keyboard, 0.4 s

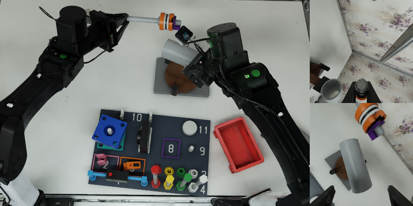R 122 750 406, -26 73 63, 65 -35 68, 79. L -79 760 523, 65 31 69, -2 -90 43, 13. Camera 990, 1 94 34, 100 -1 0

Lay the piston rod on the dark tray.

R> a7 r39 w11 i4 e5 j15 x18 L> d25 r35 s14 i9 q10 l9 x13
